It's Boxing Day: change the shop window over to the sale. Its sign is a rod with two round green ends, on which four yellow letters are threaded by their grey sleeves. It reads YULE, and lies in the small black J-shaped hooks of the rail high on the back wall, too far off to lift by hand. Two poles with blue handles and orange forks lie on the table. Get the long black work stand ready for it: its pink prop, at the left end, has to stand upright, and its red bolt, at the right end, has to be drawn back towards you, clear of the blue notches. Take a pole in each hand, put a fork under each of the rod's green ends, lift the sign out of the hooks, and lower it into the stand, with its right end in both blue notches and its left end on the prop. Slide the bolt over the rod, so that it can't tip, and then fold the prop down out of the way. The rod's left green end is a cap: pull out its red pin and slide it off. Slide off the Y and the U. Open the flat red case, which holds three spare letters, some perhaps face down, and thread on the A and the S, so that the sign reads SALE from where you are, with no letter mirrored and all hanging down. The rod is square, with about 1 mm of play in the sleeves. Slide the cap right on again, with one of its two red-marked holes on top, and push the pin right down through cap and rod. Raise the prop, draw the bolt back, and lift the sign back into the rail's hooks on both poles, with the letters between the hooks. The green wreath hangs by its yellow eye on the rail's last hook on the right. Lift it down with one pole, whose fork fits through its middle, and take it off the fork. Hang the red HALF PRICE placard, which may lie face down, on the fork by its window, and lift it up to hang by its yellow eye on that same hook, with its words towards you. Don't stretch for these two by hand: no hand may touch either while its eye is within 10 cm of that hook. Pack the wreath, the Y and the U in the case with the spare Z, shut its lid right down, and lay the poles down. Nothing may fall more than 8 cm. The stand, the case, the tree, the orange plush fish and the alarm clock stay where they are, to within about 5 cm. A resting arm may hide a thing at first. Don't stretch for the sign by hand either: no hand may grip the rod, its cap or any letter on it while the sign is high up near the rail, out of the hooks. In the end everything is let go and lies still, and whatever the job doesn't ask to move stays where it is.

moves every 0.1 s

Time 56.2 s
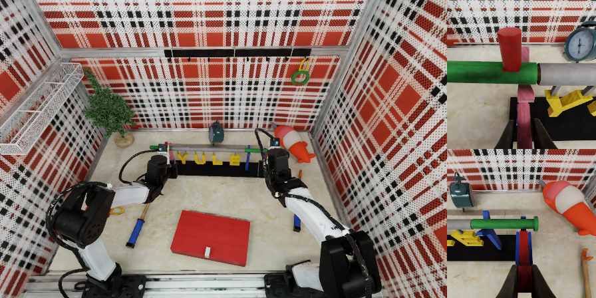C550 R544676383501553585600500498012 L442695399506547588600499493020

hold
hold
hold
hold
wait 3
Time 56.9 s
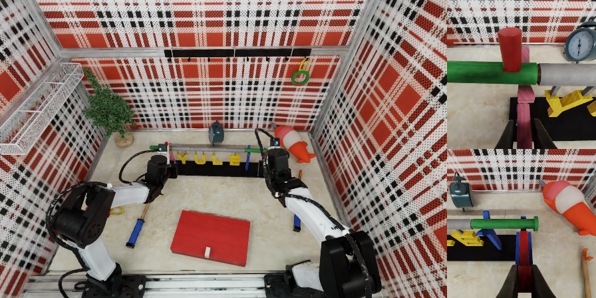C550 R544676383501553585600500498012 L442695399506547588600499494020

R500501506
R501501512
R501501511
R501501511
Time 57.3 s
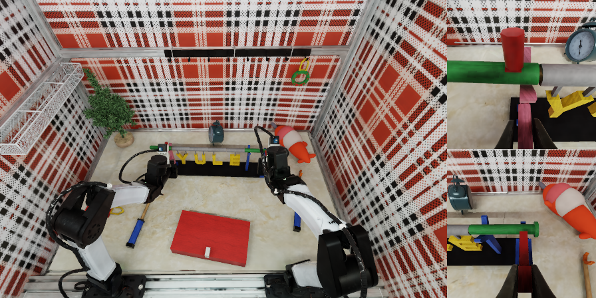C550 R545676386502553585600500498012 L442695399506546588600499494020

R501501510
R501501511
R501501508
R501501507
